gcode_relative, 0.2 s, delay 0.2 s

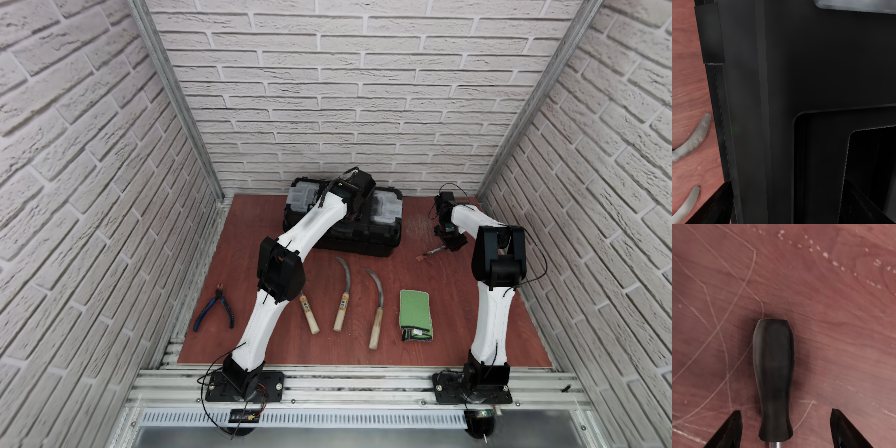R 477 -375 40, 16 -41 -90, -92 -40 2, 60. L 463 47 177, 45 8 -89, 89 -14 44, 73. Camera -129 75 878, 64 -1 -77, 0 -100 2

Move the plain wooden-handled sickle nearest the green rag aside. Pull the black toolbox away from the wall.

T1 G91 G1 X0.2 Y-1.3 Z-4.1 A0.0 B0.0 C0.0 S20.1
T2 G91 G1 X8.5 Y3.0 Z-1.5 A-0.7 B-0.5 C0.8 S88.6
